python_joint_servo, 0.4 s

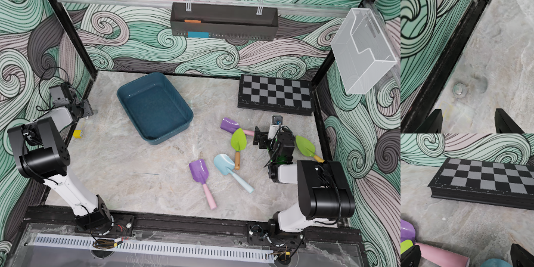R joints 3 92 21 49 -1 -3, 387 -292 101, 94 3 -35, 5 -100 4, 93. L joints 25 107 67 -8 1 0, 442 500 91, 61 26 -75, 41 -91 2, 55. Camera -110 -36 893, 50 2 -87, 6 -100 1
right.servo_j([0.054, 1.606, 0.373, 0.859, -0.013, -0.052])
right.gripper.move(0.093)
left.servo_j([0.431, 1.866, 1.165, -0.143, 0.013, -0.007])
left.gripper.move(0.055)

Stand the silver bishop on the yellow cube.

left.servo_j([0.451, 1.928, 1.229, -0.152, 0.002, 0.001])
